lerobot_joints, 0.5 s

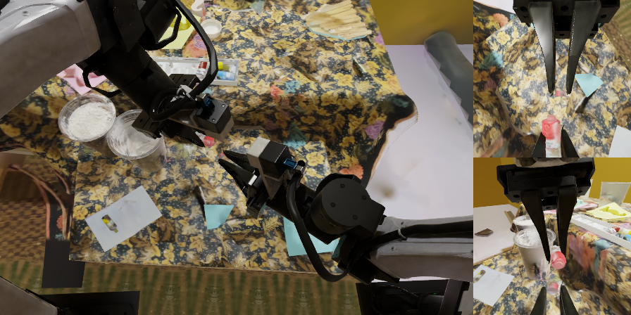R joints 56 101 24 75 3 0, 245 39 142, 59 80 -3, 80 -59 0, 11. L joints -24 108 94 -78 34 100, 280 83 157, -24 -50 -83, -84 53 -8, 12. Camera 71 40 562, 39 -3 -92, -3 -100 2
{"right_j1.pos": 55.6, "right_j2.pos": 100.6, "right_j3.pos": 23.7, "right_j4.pos": 74.9, "right_j5.pos": 2.5, "right_j6.pos": 0.1, "right_grip.pos": 12, "left_j1.pos": -24.2, "left_j2.pos": 107.5, "left_j3.pos": 94.3, "left_j4.pos": -78.3, "left_j5.pos": 34.0, "left_j6.pos": 100.0, "left_grip.pos": 13}

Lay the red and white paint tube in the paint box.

{"right_j1.pos": 55.6, "right_j2.pos": 100.6, "right_j3.pos": 23.8, "right_j4.pos": 74.9, "right_j5.pos": 2.5, "right_j6.pos": 0.1, "right_grip.pos": 6, "left_j1.pos": -24.2, "left_j2.pos": 107.7, "left_j3.pos": 92.3, "left_j4.pos": -77.8, "left_j5.pos": 36.1, "left_j6.pos": 102.3, "left_grip.pos": 10}
